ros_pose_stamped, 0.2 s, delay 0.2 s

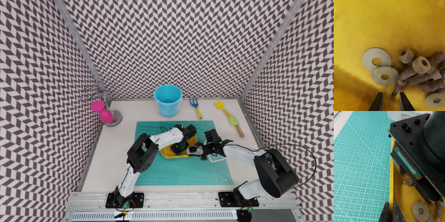R 225 -65 62, -2 79 -61, 98 14 15, 7. L 260 -1 25, -1 1 -100, 65 -76 -2, 22. Camera -87 66 882, 63 1 -78, -1 -100 -2
right_pose: {position: {x: 0.2250, y: -0.0645, z: 0.0618}, orientation: {x: -0.563, y: -0.700, z: -0.335, w: 0.284}}
right_gripper: {position: 0.0070}
left_pose: {position: {x: 0.2602, y: -0.0011, z: 0.0250}, orientation: {x: -0.937, y: -0.349, z: 0.004, w: 0.008}}
left_gripper: {position: 0.0221}

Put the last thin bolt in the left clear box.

right_pose: {position: {x: 0.2251, y: -0.0644, z: 0.0618}, orientation: {x: -0.563, y: -0.700, z: -0.335, w: 0.283}}
right_gripper: {position: 0.0026}
left_pose: {position: {x: 0.2639, y: -0.0050, z: 0.0123}, orientation: {x: -0.937, y: -0.350, z: 0.001, w: 0.001}}
